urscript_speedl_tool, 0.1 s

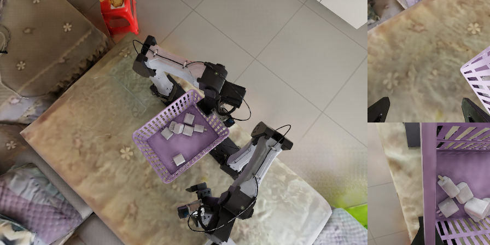R 108 770 162, 5 97 -25, -79 -12 -60, 4. L 25 770 -189, -63 77 -8, -14 -1 99, 92. Camera 987, 0 99 15, 100 0 0

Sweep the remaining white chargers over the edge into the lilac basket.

speedl(in_tool([0.002, 0.100, 0.013, -0.05, -0.03, 0.17]), a=5) # right
rq_move(255) # right
speedl(in_tool([0.000, 0.000, 0.000, 0.00, 0.00, 0.00]), a=5) # left
rq_move(0) # left
